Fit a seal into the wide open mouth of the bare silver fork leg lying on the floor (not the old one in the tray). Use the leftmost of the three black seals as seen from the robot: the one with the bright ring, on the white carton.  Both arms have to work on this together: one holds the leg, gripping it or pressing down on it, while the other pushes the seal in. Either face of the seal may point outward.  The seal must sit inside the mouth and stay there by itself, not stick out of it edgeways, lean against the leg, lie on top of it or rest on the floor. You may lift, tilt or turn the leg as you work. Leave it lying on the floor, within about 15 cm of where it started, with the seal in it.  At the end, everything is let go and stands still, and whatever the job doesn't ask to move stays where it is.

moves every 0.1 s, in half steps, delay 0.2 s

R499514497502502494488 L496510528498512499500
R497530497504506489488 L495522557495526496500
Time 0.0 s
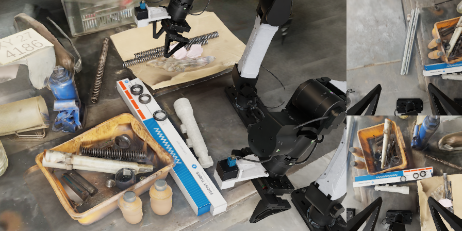C545 R489695504460590484467502594095 L530692372453587484465498594095

R497534497503506486493 L495524562495528496500
R496538494503508484487 L497520564492530499500
R496538494505508485488 L494520566491532501500
R498534495505508487494 L494520559492528499500
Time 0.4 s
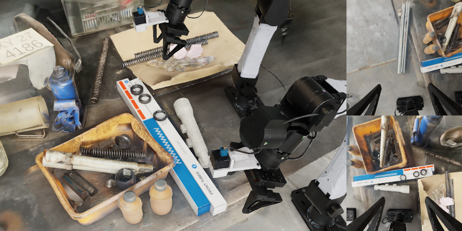C545 R489699504464592486469503595080 L530695381454588490477499597095

R498538495505508485487 L493520561492530499500
R498540495505510485487 L493522563492532499500
R499536496505508487493 L495522556492528499500
R499538496505508485487 L493520561491530501500
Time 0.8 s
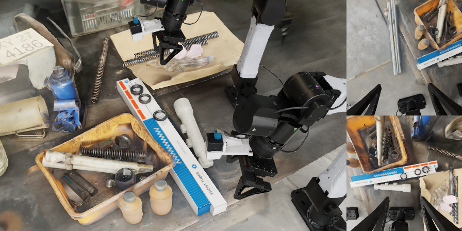C545 R488705503471595489473503596059 L529700394454589496496503600095

R499538496505510485487 L492522565491532501500
R499534496505508485494 L493520557491528501500
R500540494506508483488 L492522561492528499494
R499542496506508483488 L490522564491530501494
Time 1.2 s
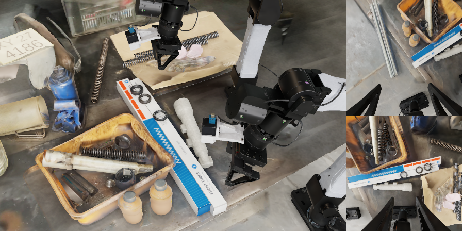C545 R488710503477597491476503597046 L528703404456590501513505599095

R501540496505508485493 L493522557492526499500
R503544497506508483487 L492526561492528499494
R502548494506508483487 L489528562492530497494
R504544495505508485493 L489528556492526497500
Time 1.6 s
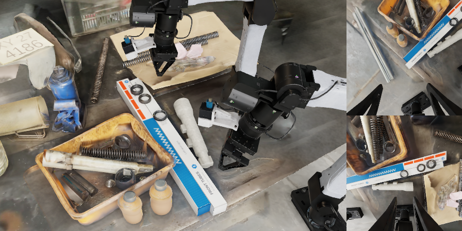C545 R487717502485599493480503598031 L527707415457590506530508595088

R504548495505508485488 L489532562492530497494
R503548497506508487488 L490532566492532497495
R501542496506506489494 L490528560492528497500
R501544496506504489489 L489530562492530497494
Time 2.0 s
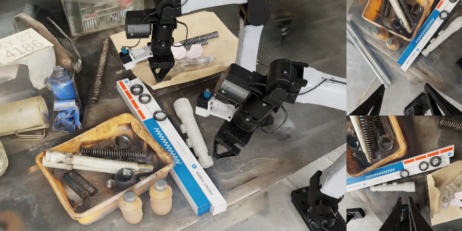C545 R487724501491600495483503599013 L527711426460591510546510588080

R501542496506504489490 L488532566492532497494
R503538497505504491500 L490528558492528497500
R505538498503504491500 L490530564492530497494
R504536499503502491500 L489528568492532499494
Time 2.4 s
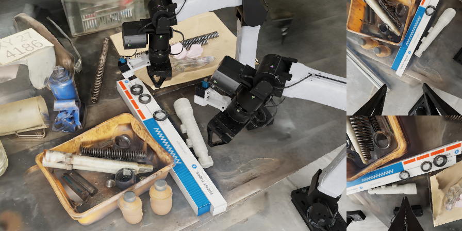C545 R487730501495600497486502599000 L526715437464592514561512579073

R506532500505502493500 L489522562494530500500
R504532499505502493500 L487524568496532501495
R506530500505502493500 L484520571497532501495
R505528498505502493500 L484518571497530501500
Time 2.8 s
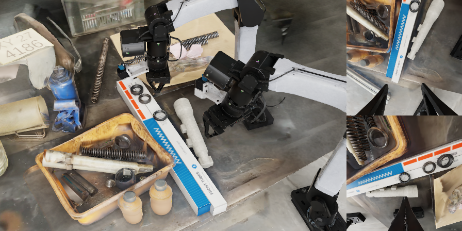C545 R486736501498600498487502599000 L525722449471594516575513565065

R507528498505500493500 L485526573497532501500
R509526499504500495500 L487532574497532501500
R508526501504500495500 L488536578497532501500
R508524501504500495500 L488540578498530499500
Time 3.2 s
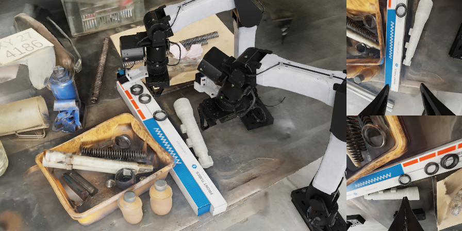C545 R486739500499600498488502599000 L524726458474595517583514554063

R506520500504500495500 L488538572500526500500
R506520500504500495500 L490534560502522501500
R508518501504500495500 L492526552502520501500
R510514501504500495500 L494512536504514501500
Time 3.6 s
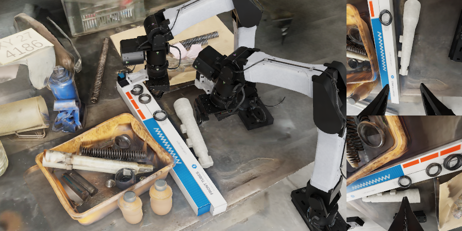C545 R486742500499600498488502599000 L523734468478596517590514540063

R510512501505500493500 L495510532504510499500
R510512501505500493500 L496510528504508499500
R510512501503500492500 L498514531503508497500
R513512500502500494500 L498516529503508497500
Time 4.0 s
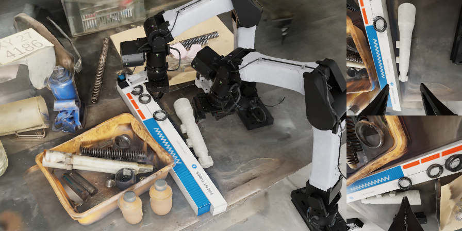C545 R486744500499600498488502599000 L522738473478596518593515535063

R513512500502500494500 L499514527503508497500
R513512500504500495500 L500510525503508497500
R511508500504500495500 L500510523503508497500
R510508501502500494500 L500510523503506497500
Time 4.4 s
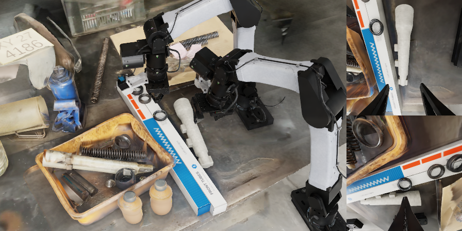C545 R486745500499600498489502599000 L521741476479596518594515532063

R510506501502500494500 L502508520503506499500
R512506502503500492500 L503504516
R512506502503498492500 L502500513
R515506501503498492500 L503500510
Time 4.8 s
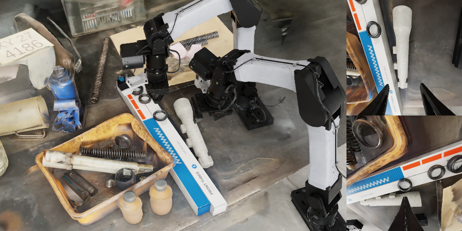C545 R486745500498600498489502599000 L521742477479596519594515530063

R513504500503500492500 L503502510
R512502502504500495500 L503502510
R510502501 L501500509
R508500501 L502500507
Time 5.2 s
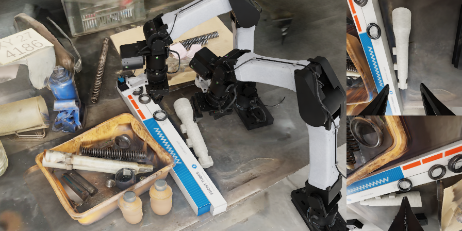C545 R486746500500600498489502599000 L521742478479596519594515529063

R504500501
hold
hold
hold
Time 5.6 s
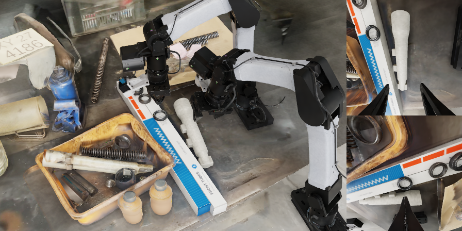C545 R487746500501600500488501599000 L521742479480596520595514529063

hold
R496514499499500502500 L482520511502498507500
R492528497498498506500 L464542524504498514500
R485540495497498508500 L450560533504498520500
R480540495497500509500 L457578525499498516500
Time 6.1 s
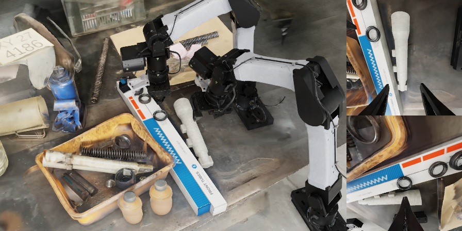C545 R488747501502600500489500599000 L520743480479595521595514529063

R479536495497500509500 L465578515497498514500
R483532494497498508500 L474566508497498509500
R485526495498498506500 L480556502495498507500
R487520495 L484546499496498505500
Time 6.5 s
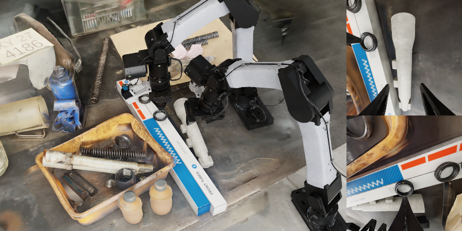C545 R489754501502600500489500599000 L516754485475594522594518528063

R489518496 L490542492495498502500
R491514497 L496540488493498502500
R491510497499500504500 L498530487493496502500
R489508496 L496528486494496500500
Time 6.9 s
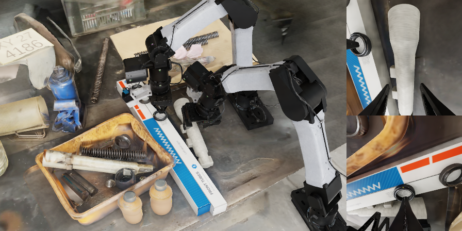C545 R489757501502600500489500599000 L514760486475594522594519528063

R489508496 L496528486494496500500
R491510497 L498532487494498500500
R492512497 L496532488495498502500
R492510497499498502500 L496528488495498502500
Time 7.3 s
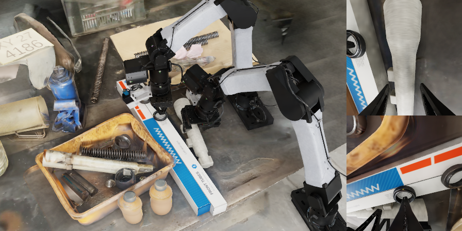C545 R489758501502600500489500599000 L514763486475595521594518528063

R492508497 L496524486495496502500
R492506497 L499518485494496500500
R494504498 L500516483494496500500
R494504498 L500516483494498500500
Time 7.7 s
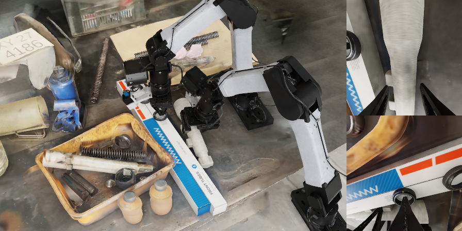C545 R489759501502600500489500599000 L513765487475595521594519528063

R494502498 L500514483494498500500
R494502498 L501512485
R494500498 L501510490
R496500499 L500506494
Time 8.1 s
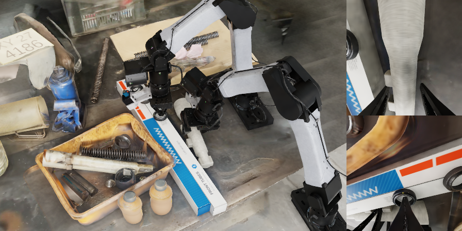C545 R489760501502600500489500599000 L513766486475595520594519528063

R496498499 L501502496
R496498499
hold
hold
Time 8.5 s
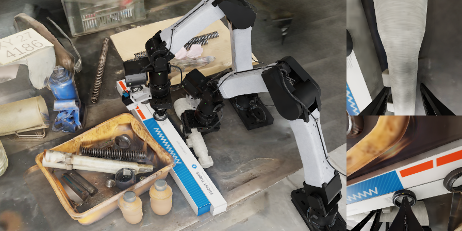C545 R489760501502600500489500599000 L514767485475595518594519528063

hold
L499498497502498501494
L498498493502498501494
R498498499499502502524 L496498492502498501460
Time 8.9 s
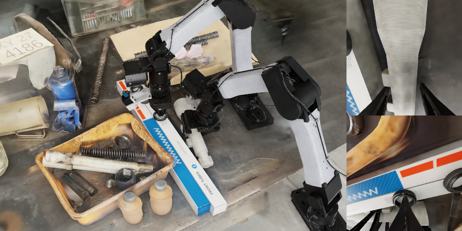C545 R489760501502600500488500599000 L514767485475595518594519528062

R498498499499502502524 L495494496501498503460
R498498499500502500517 L501492498503498499460
R498498499500502500514 L501492498502498501460
R498498499500502500514 L501492498502500501460
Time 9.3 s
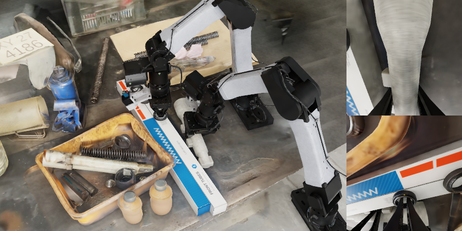C545 R488760501502600500488500599009 L513768484474595517594520528044

R498498499499500502513 L501492498
R498492499500500500513 L501484498
R498486499500500500513 L501476498
R498474499500500500513 L515454486507504498490
R502464501500500500513 L532432475514508496490
R506460502498500499513 L545416469519512494490
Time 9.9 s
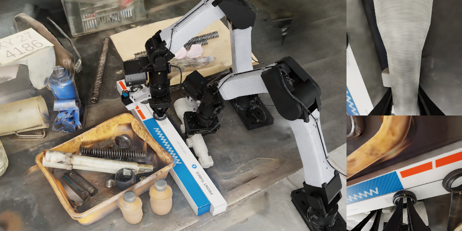C545 R488759501501600500488500599010 L514768484474595517594520528044

R508454501501500498513 L539398467527516497490
R508448501500500500513 L522380480537518502490
R508446501500500500513 L506370494545520509490
R510452501500500500513 L494368494551522511490
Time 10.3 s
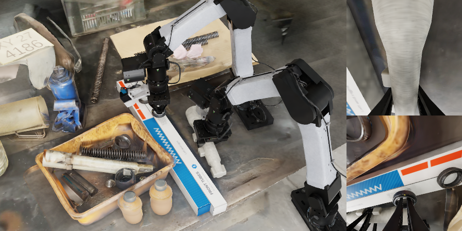C545 R487755500502600500488500599010 L524765472485598516596510525044

R512456502498500499513 L491376490553524512490
R512462502498500499513 L495388485552526510490
R512466502500500500513 L495398477552528508490
R510472501500500500513 L494400475552530508490
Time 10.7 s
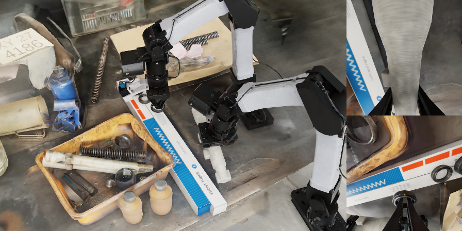C545 R487750500502600500488500599010 L526754461489595530597504522044

R508476501500502500513 L493402478554532508490
R506478502499500502513 L493402483554534510490
R506480502499500502513 L497404490553534512490
R506482502499500502513 L497402501551532511490
